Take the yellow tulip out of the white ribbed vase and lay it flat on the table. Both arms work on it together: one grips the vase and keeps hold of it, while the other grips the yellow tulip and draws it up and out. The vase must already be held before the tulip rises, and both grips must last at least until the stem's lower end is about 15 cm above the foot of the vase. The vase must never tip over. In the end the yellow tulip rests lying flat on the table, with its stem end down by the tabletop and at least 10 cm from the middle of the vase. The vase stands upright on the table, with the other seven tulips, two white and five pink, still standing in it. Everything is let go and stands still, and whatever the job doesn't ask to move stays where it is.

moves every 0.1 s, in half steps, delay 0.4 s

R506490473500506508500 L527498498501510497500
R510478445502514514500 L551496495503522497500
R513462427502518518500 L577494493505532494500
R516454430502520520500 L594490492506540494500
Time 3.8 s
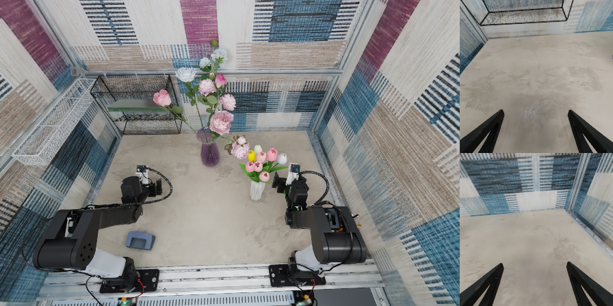C552 R560693368504528596600505495091 L404703364494550586600507503092

R515474447497518518500 L582482495508536493500
R513492448488518516460 L585480497510538493500
R510502446482516516460 L589478495510540493500
R510498451485514513469 L582480495509538495500
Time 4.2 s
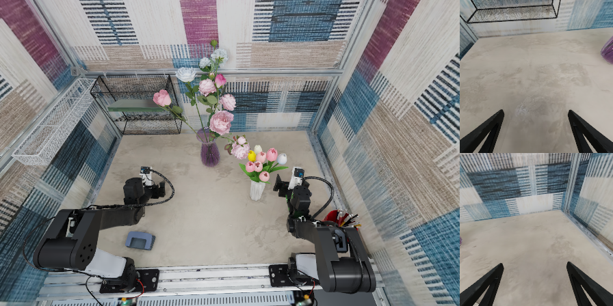C552 R561687360506523597599510491091 L410704363502551586600505495092

R512482452487514512490 L586482494509540495500
R511472455487514512495 L590484493509542495500
R507466462488514510500 L582486495509538495500
R505452463490512509500 L582486495508538493500
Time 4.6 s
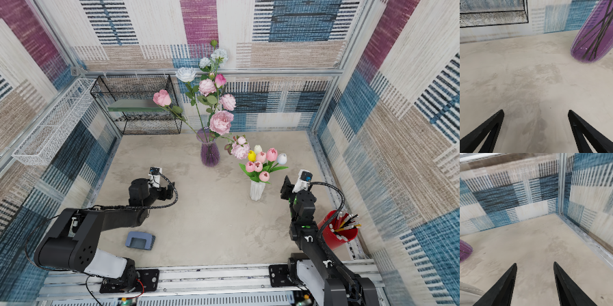C552 R562679353511521597597518485050 L423703362519549585597501477092

R505442461490512509500 L582482500508536493500
R506440458490512507500 L584478501510538493500
R504432459494512506500 L589474504512540492500
R502432460492512502500 L589474502512540492500
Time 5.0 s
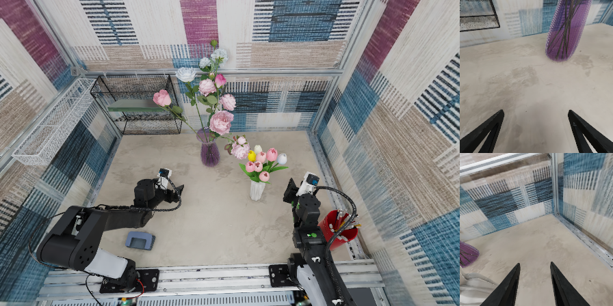C552 R563672346514522597595524481043 L434703360535547581592499461092

R503434461492512502500 L588476500512538492500
R501426464494510500500 L589476497512540492500
R501422464496510499500 L589476497512540492500
R498424467495510497500 L587478496510540493500
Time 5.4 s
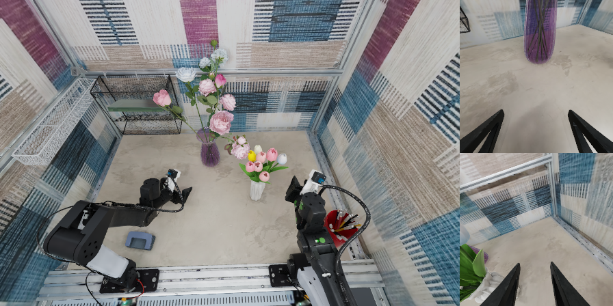C552 R562660341516523596594527478043 L446702359550545574584496446092

R493426471494508495500 L589476495510540493500
R492428475493508492500 L590478493510540493500
R493430477495510491500 L586480492510540491500
R487428477496508487500 L587484490510540491500
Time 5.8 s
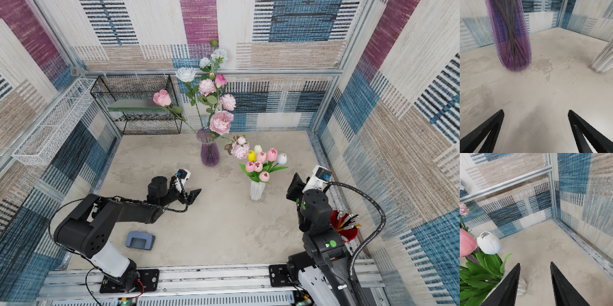C552 R559647336516523596594528478043 L458702358563542565573495432092

R483430478497508484500 L587484490510542491500
R483432480497508484500 L587482490510540493500
R478440482498508480500 L586480488510542491500
R467446483499504477500 L586482486508542491500
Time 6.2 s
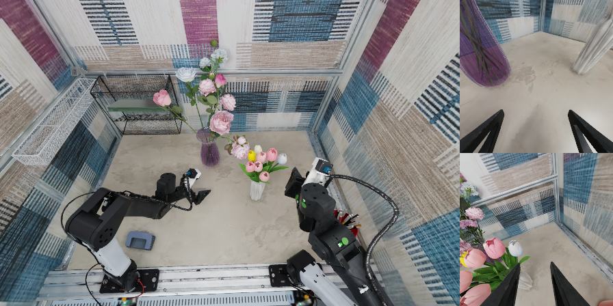C552 R554634334513524596595525481043 L470700357575538554560494420092

R464454486501502477500 L583490483506540494500
R459470490500502475500 L582494481505540494500
R460480492503502476500 L578496480505540494500
R460486492504502478500 L570498482503536495500
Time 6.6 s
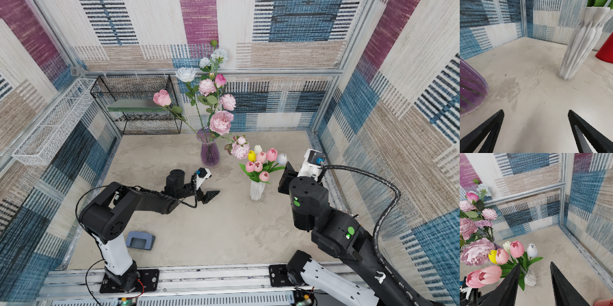C552 R545624332510524597597518486043 L482698356585533541545495411092

R473488494505502482500 L555500483501530497500
R484488495504504486500 L545502482501526497500
R491490497505504490500 L537502484501522497500
R491490497504502492500 L533504485499520498500
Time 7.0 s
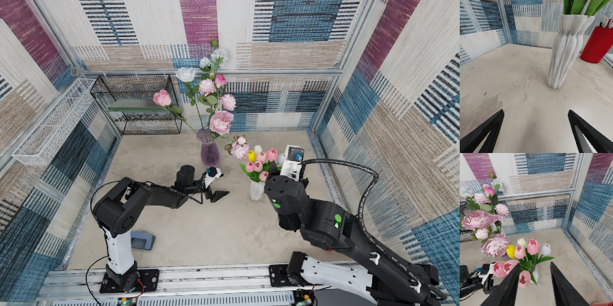C552 R533620330506524597599506492043 L494697355592529527529497404092

R494490495505502494500 L529504487500518500500
R493490498505502494500 L526502490500516500500
R493490498505502494500 L524502490502516499500
R493490498505502496500 L524504490499514498500
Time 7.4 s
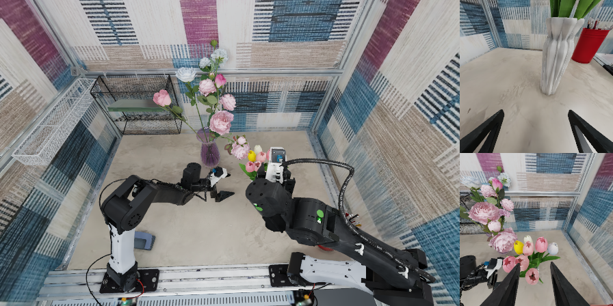C552 R527622330506524597600498494043 L500697354595527518519498402092

R493492498505502496500 L524506488499514498500
R496490499505502496500 L520504490499512498500
R502490499505504496500 L516502491500510500500
R504490499505504496500 L511500495500508500500
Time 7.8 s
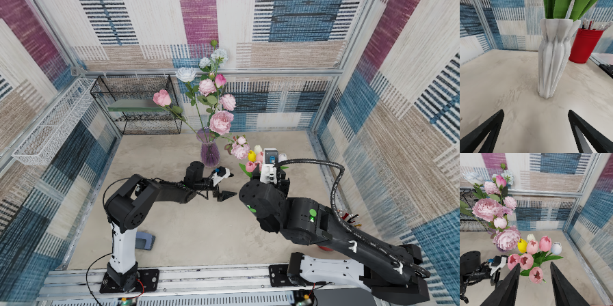C552 R524623330505524597600494496043 L503696354596526513514498401092

R506490498503504497500 L511502495500508500500
R506490498503504497500 L511502495500508500500
R506490500503504497500 L511502495500508500500
R508490500504504499500 L509502495500508500500
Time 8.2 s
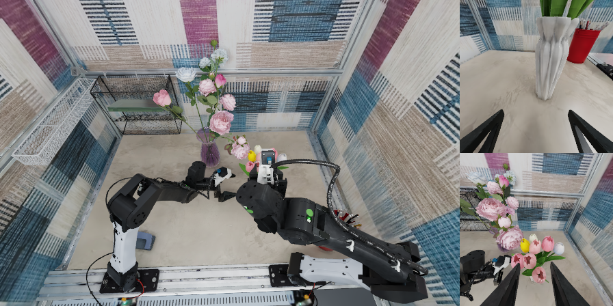C552 R522623330505523597600494497043 L505697353596526511512498401092

R510488499504504499500 L508502493500508500500
R510488499504504499500 L508504493500508500500
R510488499504504499500 L509502495500506500500
R510488497504504499500 L509502495500506500500
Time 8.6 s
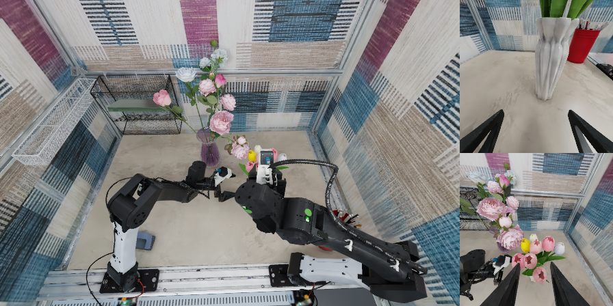C552 R522623330505524597600493497043 L505696353596526510511498401092

R510488499504504499500 L509502495499506498500
R508488498 L509502495499506498500
R508490498 L509502495499506498500
R508490498 L536510489500514492500
R508490498 L565516480501520483500
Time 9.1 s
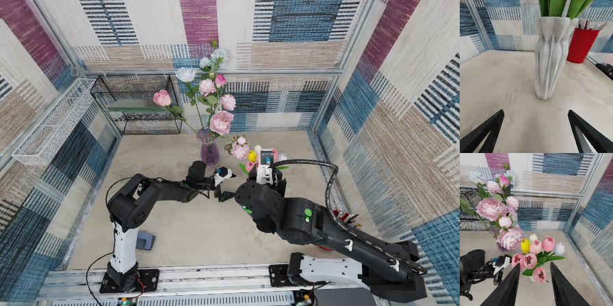C552 R522623330505523597600493496043 L505696353596526510511498401092

R508490498 L580520475501524477500
R508490498 L562510476500520481500
R508490498 L551490488502514480487
R506490498 L546476498504510480487
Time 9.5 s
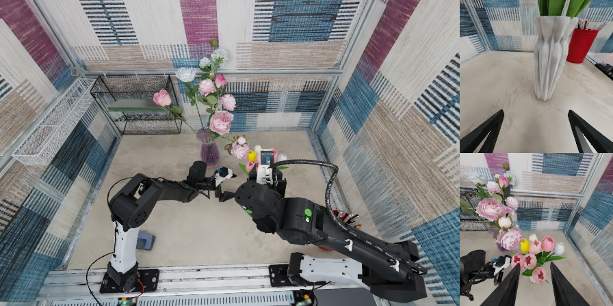C552 R522623330505523597600493496043 L507698353597525508509498400092

R506490498 L547478502504508480492
R506492498 L542492495502508485500
R504494499 L534498494500506487500
R504494499 L528496495499506490500
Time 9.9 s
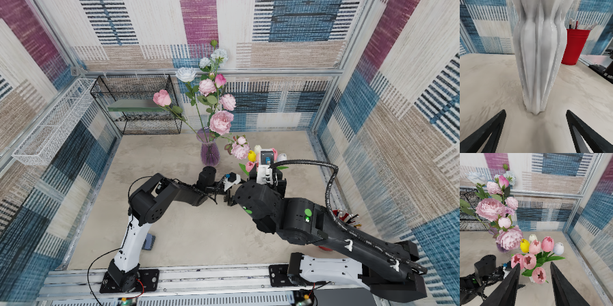C552 R522623330506523597600493496043 L517702350598517499500496400083

R504496499 L525494499501504491500
R504496499 L524494497501504491500
R504496499 L524496497500504492500
R504496499 L522500497500504494500
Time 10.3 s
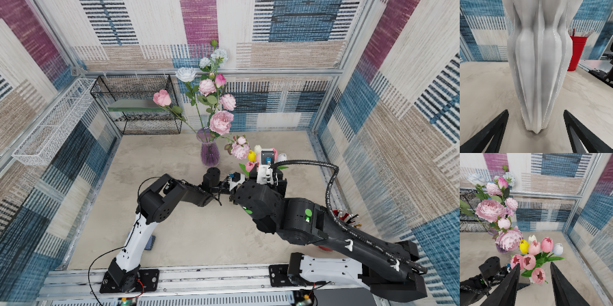C552 R523622330506522597600493495043 L523702350599510496497497400079

R504496499 L516500499
R504496499 L510498499
R504496499 L506498500
R502496499 L506500500
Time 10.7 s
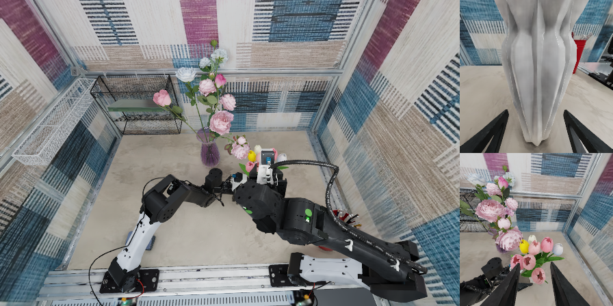C552 R523622330506522597600493495043 L526701349600507495495498400079

L506500498
L506500498
L506500498
L506500498
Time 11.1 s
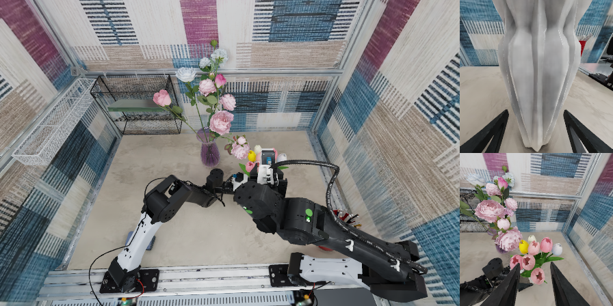C552 R523622330507522597600493495043 L527701349600506495495498400079

L506502498
L506502498
L502504499
L500502500
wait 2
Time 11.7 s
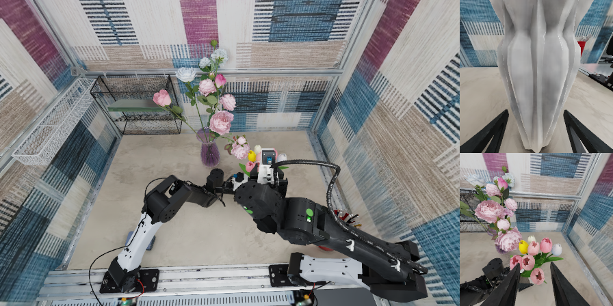C552 R523622330507522597600493495043 L528701349600505494494498400079

L504502501
L506502500
L506502500499500498468
L506502498498500501468
L504502499498500501483
L503502501500500500493
L503502501500500500493
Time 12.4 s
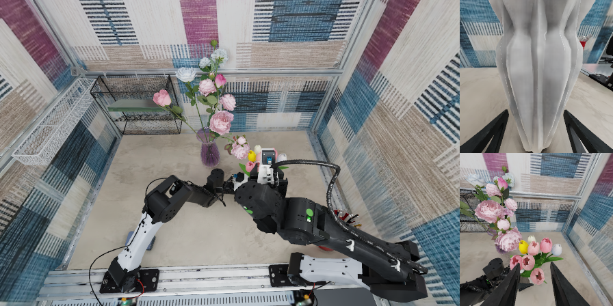C552 R523622330507522597600493495043 L528701349600505494494498400071

L503502501498500501493
L503502501498494501490
L503502501500488500490
L503502501500474500504
L503500501500462500500
L501500502499452503490
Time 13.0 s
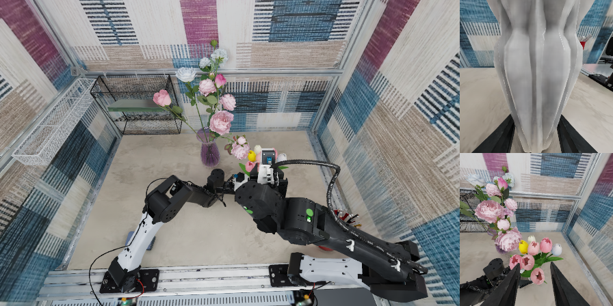C552 R523622330507522597600493495043 L528701349600505494494498400054

L501500504495446504490
L500500506495444504504
L497500509495442504500
L493498513497440503490
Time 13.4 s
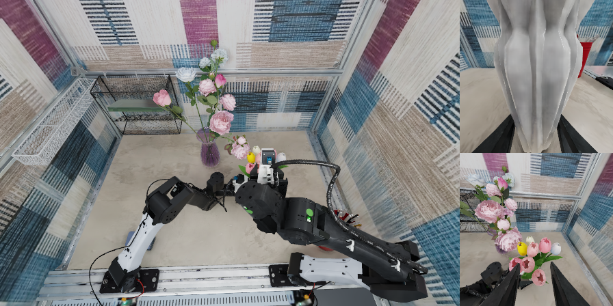C552 R523622330507522597600493495043 L529701349600503504504500400054

L490498516497440505490
L488498516497438505490
L486500517495438506504
L483500518495436504500
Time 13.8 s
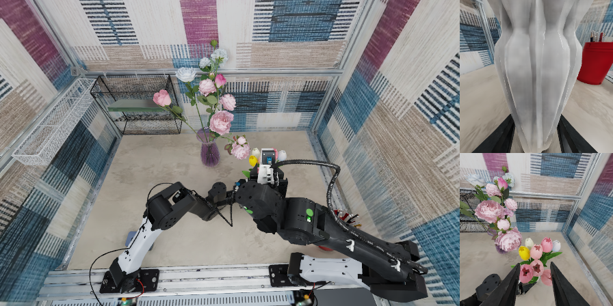C552 R523622330507522597600493495043 L530701348596503529529499404054

L478500517497436503490
L476500518497436505490
L475500520497436505504
L476502524497434505500
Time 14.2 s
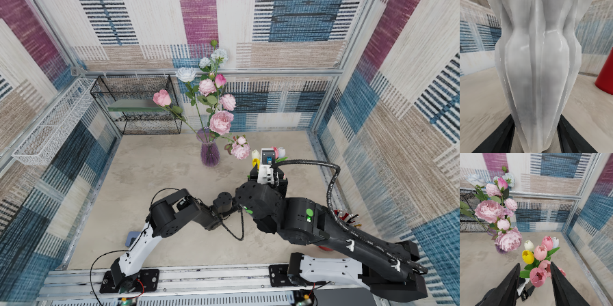C552 R523622330507522597600493495043 L531701348585503553553500415054

L475502527499434503490
L471504528499434503490
L468504525499436503504
L467504523499444503500
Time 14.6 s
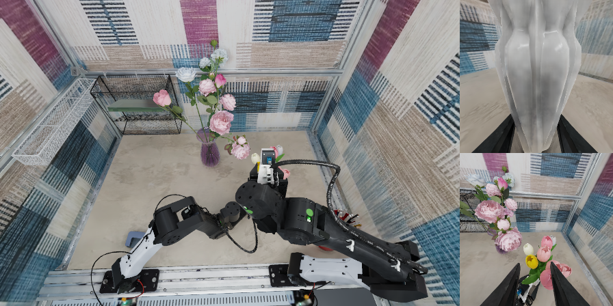C552 R523622330507522597600493495043 L532701347569505572572500431054

L467504523499452503490
L467504521499466504490
L471504520499476504504
L474504517499482504500
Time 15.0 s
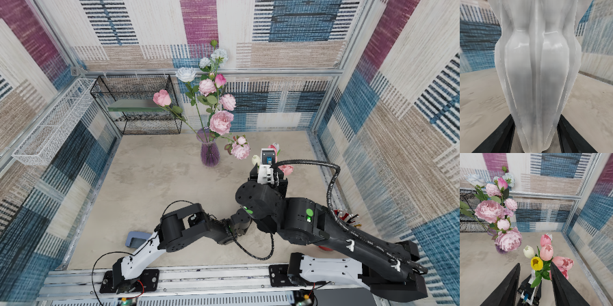C552 R523622330507522597600493495043 L532701348549505587587500451054

L477504513499486504490
L479504513499486504490
L481504512499488504504
L481504512499488504500
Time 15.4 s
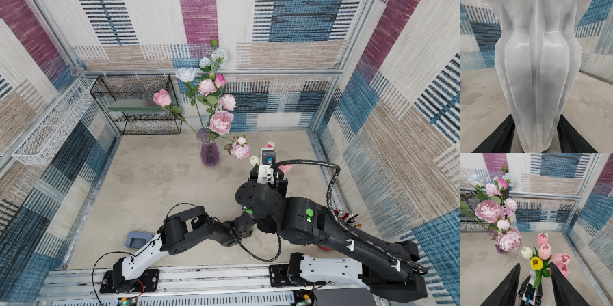C552 R523622330507522597600493495043 L531701349538504592592499462054

L483504514502488506490
L483504512502490506490
L483504512500490506504
L483504512500490506500
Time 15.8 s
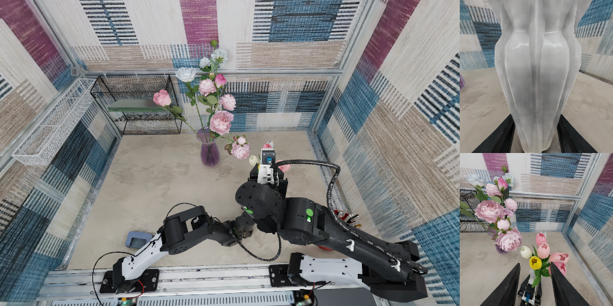C552 R523622330507522597600493495043 L530701349537505593593499463054

L483504512500490506490
L483504512500490506490
L483504512500490506504
L483504512500490506500
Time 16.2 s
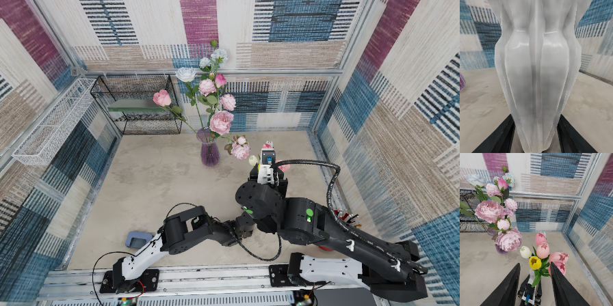C552 R523622330507522597600493495043 L530701349536504593593499464054

L486504509500492506490
L489504505500494506490
L493504504499496504504
L494504502
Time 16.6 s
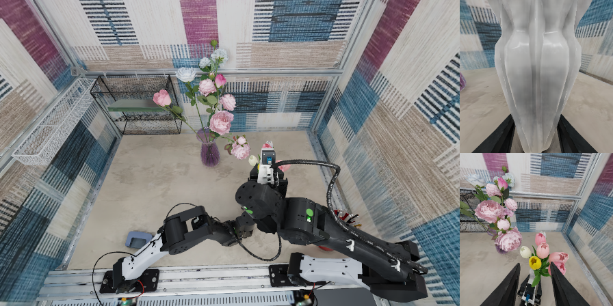C552 R523622330507522597600493495043 L530701350536504593593499464054

L494504502499498504490
L496504501
L496504501499498504504
L496504501
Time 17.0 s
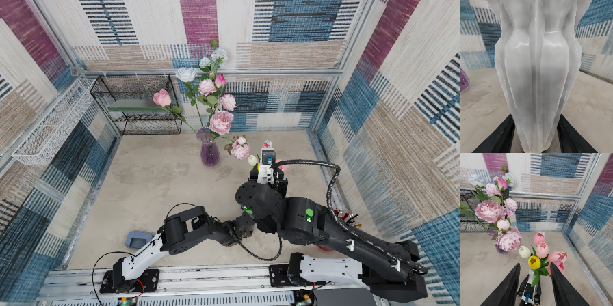C552 R523622330507522597600493495043 L529701350534504594594499466054

L496504501499498504490
L497504503
L497502503499498504504
L496504501
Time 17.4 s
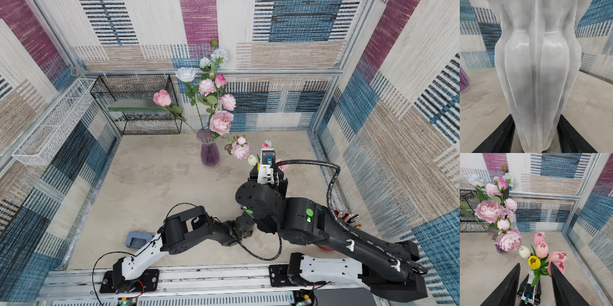C552 R523622330507522597600493495043 L529701350534504594594499466054

L498504501499500504490
L498504501
R502524512503508501500 L498504501501500504504
R502548527505514503500 L498504501
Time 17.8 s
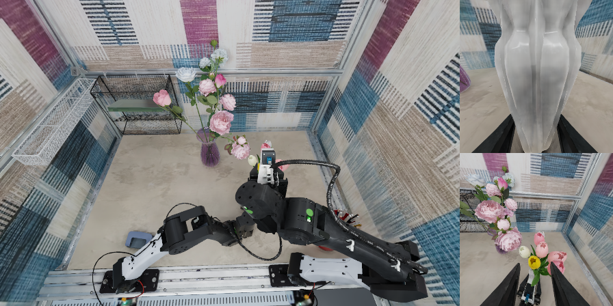C552 R523622330507522597600493495043 L529701350533504594594500467054

R501570537507520502500 L498504501499500504490
R503572543508522504500
R502544533509518508500 L498504501499500503504
R503532530509512508500 L498504501
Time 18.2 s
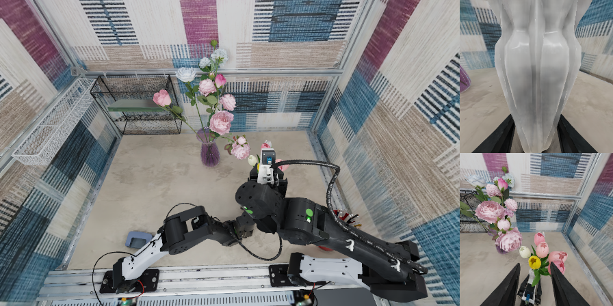C552 R523623330507522597600493494043 L529701350533504594594500467054

R505528528508508506500 L498504501501500502490
R509534529505506503500 L498504501
R506528525 L498504501499500503504
R500522521
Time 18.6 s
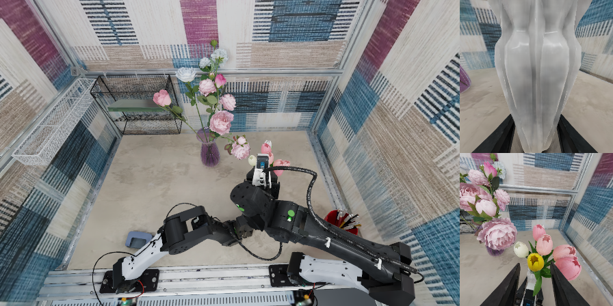C552 R523633335515520597599493486043 L529701350533504594594500467054

R499520517 L498504501499500503490
R498522515
R500524515 L498504501499500503504
R500524515
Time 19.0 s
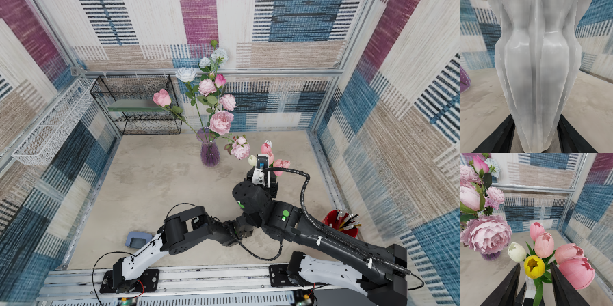C552 R524638339519518597598493482043 L529701350533504594594500467054

R500524515 L498504501501500502490
R499518511
R499514509 L498504501501500502504
R499512504
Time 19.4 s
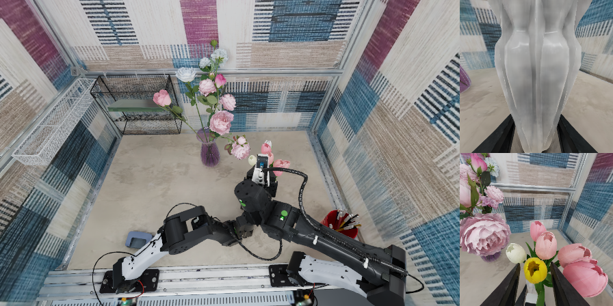C552 R524640341519517597598494482043 L529701350533504594594500467054

R501512504 L498504501501500502490
R501514504
R501514504 L498502501501500502504
R501514504
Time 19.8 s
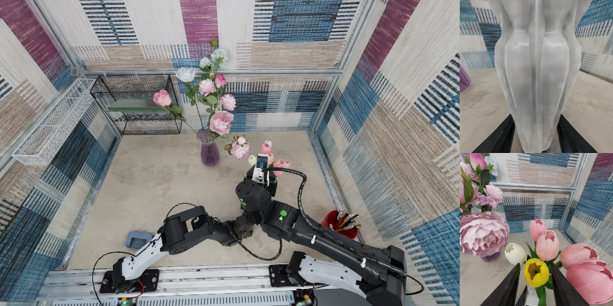C552 R524641342518517597598495482043 L529701350533504594594500467054

R501514504 L498504501499500503490
R501514504
R501512504 L498502501501500502504
R501506502
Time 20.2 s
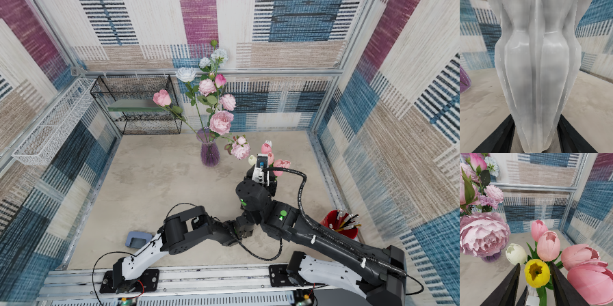C552 R524641342518517597598495482043 L529701350533504594594500467054

L498504501499500503490
hold
L498504501498500501504
hold
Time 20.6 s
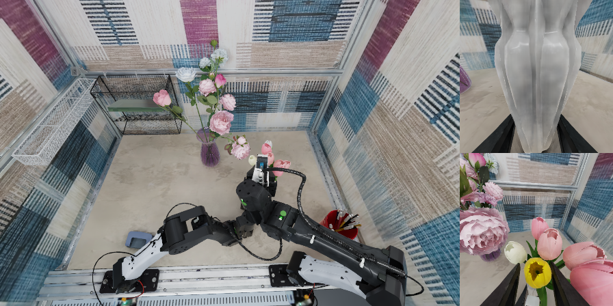C552 R524643342518518597598495483043 L529701350533504594594501467054

R500500500500500500466 L498504501498500501490
R500500500500500500466
R500500500500500500482 L498504501498500501504
R500500500500500500494
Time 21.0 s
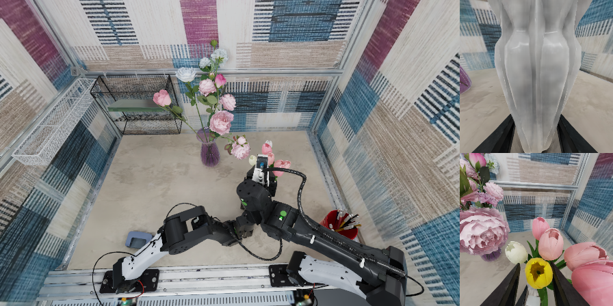C552 R524643342518518597598495483043 L529701350533504594594501467054

R500500500500500500494 L498502501500500500490
R500500500500500500494
R499482498 L498504501498500501504
R497464497
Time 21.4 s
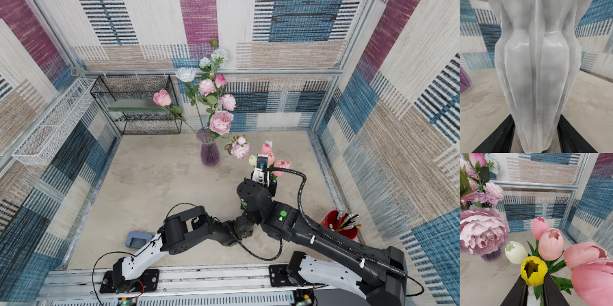C552 R524643342518518597598495483016 L529701350533504594594501467054

R496434495 L498504501500500500490
R494412494
R493404492 L498502501501500502504
R493408490
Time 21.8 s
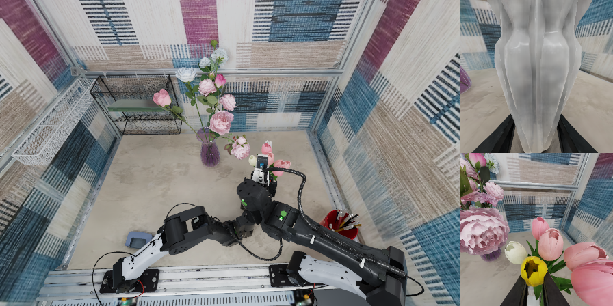C552 R524642342518518597598495483016 L529701350533504594594501467054

R494410487 L500502500501500502490
R496410487
R498412486 L500504500501500502504
R498414486
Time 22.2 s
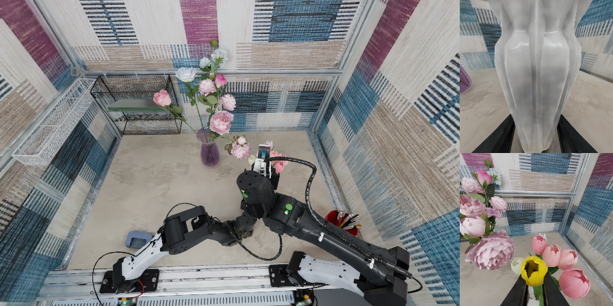C552 R524629342517517597599495484016 L529701350533504594594501467054

R498416486 L500502500501500502490
R500418485498500494490
R500420487498500494490 L500502500501502502504
R500422487496500493490
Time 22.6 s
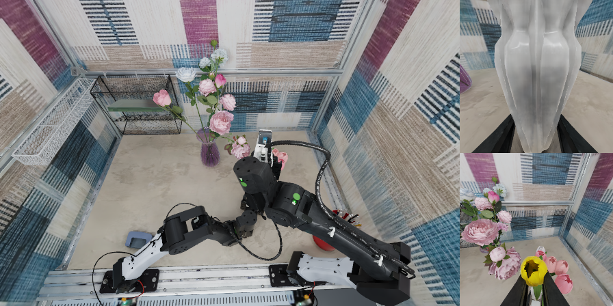C552 R522614341516517597599497484016 L529701350533504594595500467054

R500434487495500491490 L500502500501502502490
R500448487495502491490
R503480489495502489490 L500502500501502502504
R504498492496504489490
